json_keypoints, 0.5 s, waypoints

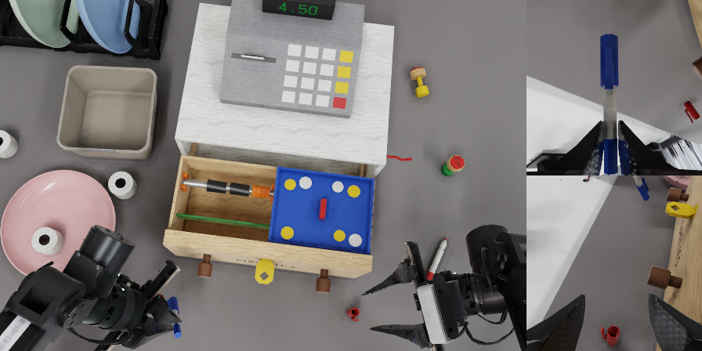R 188 -173 131, -20 83 -52, 97 26 4, 49. L 149 128 107, -14 -55 -82, 76 -59 27, 9. Camera 160 5 907, 28 0 -96, 6 -100 2
{"right": {"points": [211.5, -272.4, 193.4, 154.4, -181.6, 129.6, 220.6, -164.1, 132.1]}, "left": {"points": [165.1, 194.1, 205.8, 160.0, 119.4, 110.9, 137.8, 136.8, 102.9]}}

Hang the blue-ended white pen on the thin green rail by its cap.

{"right": {"points": [222.1, -234.6, 230.8, 160.3, -149.4, 164.9, 219.5, -126.5, 169.8]}, "left": {"points": [148.1, 172.9, 235.4, 148.4, 113.6, 130.6, 138.5, 129.5, 123.5]}}
